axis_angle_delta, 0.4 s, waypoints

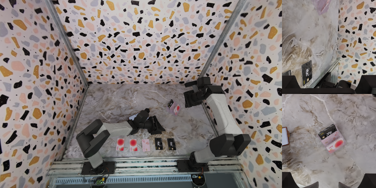R 316 -298 237, 46 16 -87, 30 -95 -1, 40. L 182 -109 133, 13 -89 -43, 2 -43 90, 40. Camera -133 61 883, 66 -4 -75, -3 -100 3

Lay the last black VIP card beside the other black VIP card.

right position: 0.1 0.0 0.1; rotation: 0.03 1.00 0.00 0.1; gripper: 4.0
left position: 2.2 7.0 3.2; rotation: 0.64 0.60 0.47 5.1; gripper: 4.0
